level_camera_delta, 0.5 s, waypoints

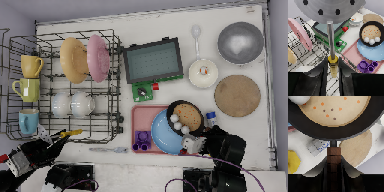R 121 777 -70, -25 81 54, 17 -51 84, 19. L -363 545 -75, 70 13 71, 71 1 -70, 16. Camera 876, -19 98 8, 98 19 0

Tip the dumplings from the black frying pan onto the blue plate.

R503480505519505481481 L500500500500500500484
